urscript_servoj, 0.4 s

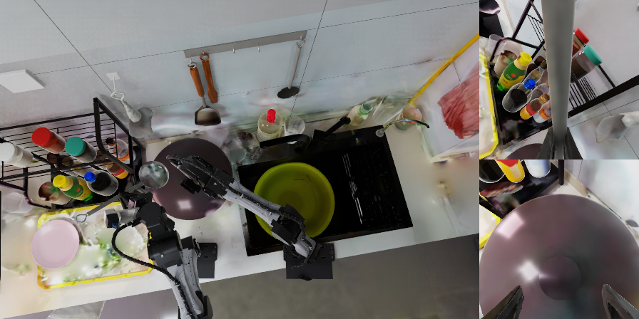R joints 58 116 108 -45 -1 0, 279 222 182, 31 51 -80, 85 -52 -1, 81. L joints 19 39 66 -45 -35 -52, 163 390 385, 54 80 -24, 71 -28 64, 11. Camera -4 11 1423, 26 2 -97, 0 -100 -2
servoj([1.0118, 2.0266, 1.8809, -0.7856, -0.0111, 0.0018]) # right
rq_move(34) # right
servoj([0.3331, 0.6854, 1.1567, -0.7783, -0.6173, -0.9064]) # left
rq_move(225) # left

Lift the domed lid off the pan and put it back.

servoj([1.0134, 2.0561, 1.8582, -0.7285, -0.0092, 0.0028]) # right
rq_move(33) # right
servoj([0.5108, 0.6476, 1.1476, -0.7698, -0.4492, -0.8524]) # left
rq_move(255) # left
